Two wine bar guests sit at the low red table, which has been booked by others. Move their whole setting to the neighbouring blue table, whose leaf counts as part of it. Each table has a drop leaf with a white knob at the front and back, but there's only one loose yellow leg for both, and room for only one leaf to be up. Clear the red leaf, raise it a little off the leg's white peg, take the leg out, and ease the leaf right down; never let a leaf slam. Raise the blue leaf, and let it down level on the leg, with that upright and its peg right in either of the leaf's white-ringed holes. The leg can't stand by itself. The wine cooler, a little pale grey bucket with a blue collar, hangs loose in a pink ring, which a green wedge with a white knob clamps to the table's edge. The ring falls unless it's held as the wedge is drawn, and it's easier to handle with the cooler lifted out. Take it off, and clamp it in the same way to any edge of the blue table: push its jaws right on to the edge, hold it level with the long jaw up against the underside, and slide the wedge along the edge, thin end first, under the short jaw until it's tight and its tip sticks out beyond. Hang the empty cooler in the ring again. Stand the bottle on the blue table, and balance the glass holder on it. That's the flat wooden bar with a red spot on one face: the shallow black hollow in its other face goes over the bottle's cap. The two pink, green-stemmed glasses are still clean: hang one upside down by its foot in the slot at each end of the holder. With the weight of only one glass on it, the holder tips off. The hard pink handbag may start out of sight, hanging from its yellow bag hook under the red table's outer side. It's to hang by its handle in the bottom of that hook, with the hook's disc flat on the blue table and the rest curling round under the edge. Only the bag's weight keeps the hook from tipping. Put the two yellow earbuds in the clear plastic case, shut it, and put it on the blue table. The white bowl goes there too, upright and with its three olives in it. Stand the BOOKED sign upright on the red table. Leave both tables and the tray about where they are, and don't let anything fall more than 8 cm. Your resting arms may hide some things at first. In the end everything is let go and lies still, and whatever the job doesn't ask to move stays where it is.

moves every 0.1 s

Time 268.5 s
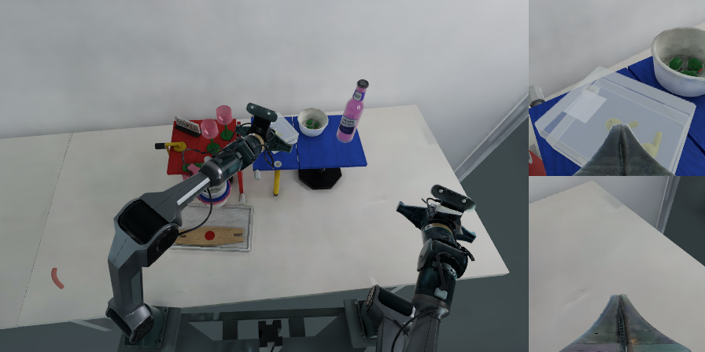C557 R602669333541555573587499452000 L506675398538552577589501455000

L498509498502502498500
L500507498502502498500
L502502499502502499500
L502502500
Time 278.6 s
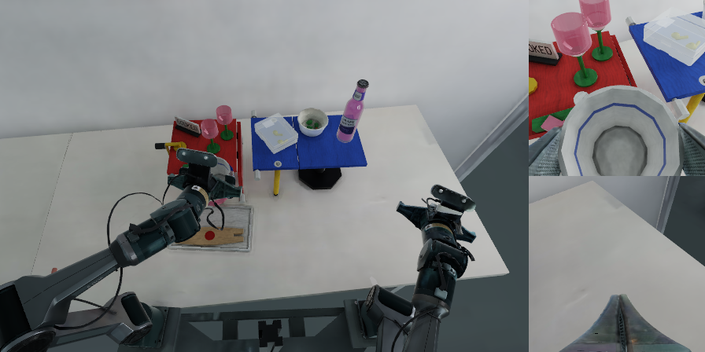C557 R602669333541555573587499452000 L471660352518555582597502477080

L566494475507527488490
L568519476505530493490
L565539479502530499490
L558558483500531508490
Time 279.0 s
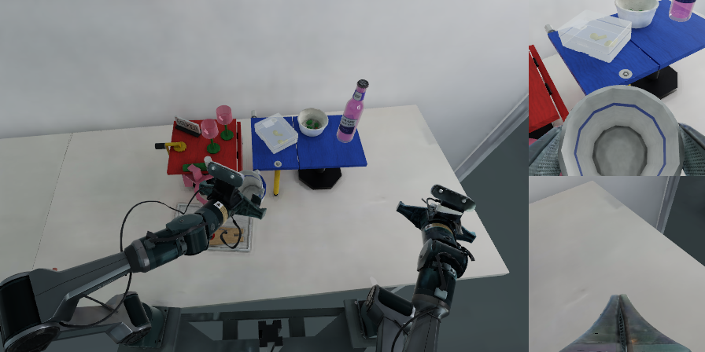C557 R602669333541555573587499452000 L491668346545551573585499448080

L552567484500531513490
L546568485498532514490
L543568484495531513490
L531560490492526509490
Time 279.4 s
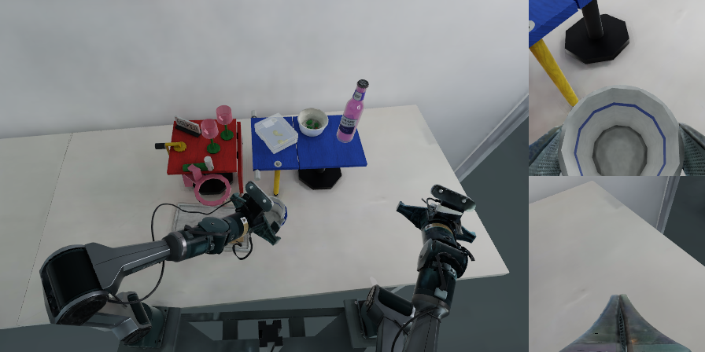C557 R602669333541555573587499452000 L505693341558563552562507422080

L521554495489521506490
L513537501491514503490
L509524503493509500490
L508510504497504498490
